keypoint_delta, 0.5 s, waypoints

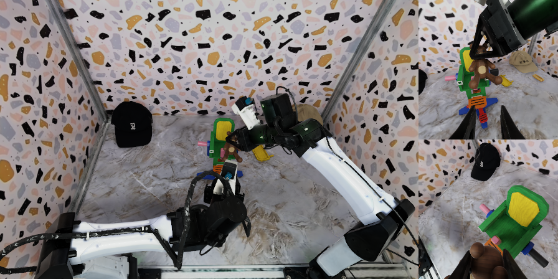R 90 543 478, -65 62 44, 70 25 68, 33. L 72 565 350, 26 18 95, 96 0 -26, 28. Camera 867, 2 76 65, 100 -3 0

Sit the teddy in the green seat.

R469513533524488557510463538 L461455533504542485496538490
